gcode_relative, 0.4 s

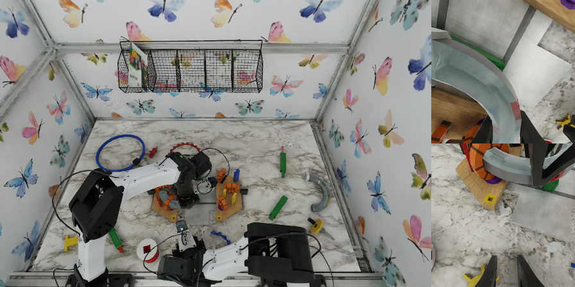R 139 40 35, 73 25 -63, 34 -94 2, 25. L 260 43 65, 0 0 -100, -90 -44 0, 29. Camera -122 -60 883, 63 0 -78, 0 -100 0

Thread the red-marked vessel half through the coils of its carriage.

T1 G91 G1 X0.0 Y0.0 Z0.0 A0.0 B0.0 C0.0 S25.9
T2 G91 G1 X-2.3 Y0.6 Z0.2 A0.0 B0.0 C-2.6 S0.0
